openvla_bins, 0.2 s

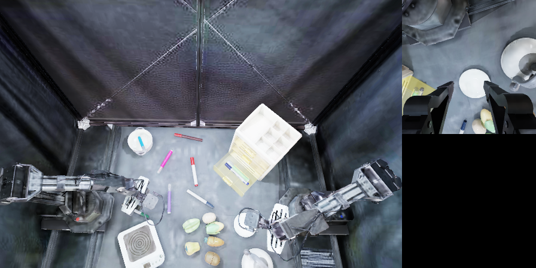R 266 342 888, 8 34 94, -28 91 -30, 41. L -244 291 1044, 22 52 82, 40 -82 41, 41. Camera 1134, 3 -44 -90

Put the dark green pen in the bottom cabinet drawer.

128 128 128 128 128 128 172 110 137 130 128 128 128 172
